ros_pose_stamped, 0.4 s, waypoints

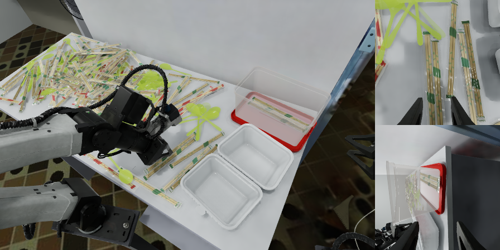R 266 -294 72, 63 64 -44, -20 -41 -89, 49. L 203 172 62, 36 -36 -86, -66 -75 4, 35. Camera -82 -5 583, 57 20 -80, 20 -97 -10
right_pose: {position: {x: 0.2665, y: -0.2937, z: 0.0719}, orientation: {x: -0.807, y: 0.261, z: -0.237, w: 0.474}}
right_gripper: {position: 0.0492}
left_pose: {position: {x: 0.2029, y: 0.1719, z: 0.0617}, orientation: {x: 0.903, y: -0.336, z: 0.241, w: 0.112}}
left_gripper: {position: 0.0348}

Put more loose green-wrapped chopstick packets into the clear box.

right_pose: {position: {x: 0.2654, y: -0.2931, z: 0.0708}, orientation: {x: -0.808, y: 0.261, z: -0.237, w: 0.472}}
right_gripper: {position: 0.0498}
left_pose: {position: {x: 0.2085, y: 0.1762, z: 0.0333}, orientation: {x: 0.899, y: -0.318, z: 0.284, w: 0.102}}
left_gripper: {position: 0.0337}
